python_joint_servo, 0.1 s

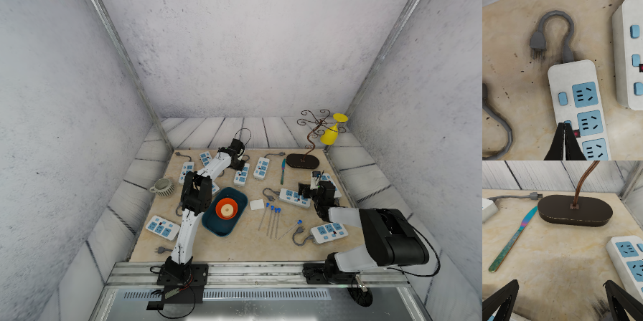R joints 0 90 26 35 4 -1, 396 -315 77, 88 -6 -48, -5 -100 5, 96. L joints -23 137 121 -48 1 -1, 527 78 72, 40 -19 -90, -39 -92 2, 0. Camera -55 60 801, 66 0 -75, -1 -100 0
right.servo_j([0.008, 1.569, 0.456, 0.608, 0.069, -0.021])
right.gripper.move(0.096)
left.servo_j([-0.402, 2.399, 2.117, -0.831, 0.018, -0.017])
left.gripper.move(0.000)

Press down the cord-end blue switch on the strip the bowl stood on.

left.servo_j([-0.403, 2.408, 2.118, -0.769, 0.013, -0.015])
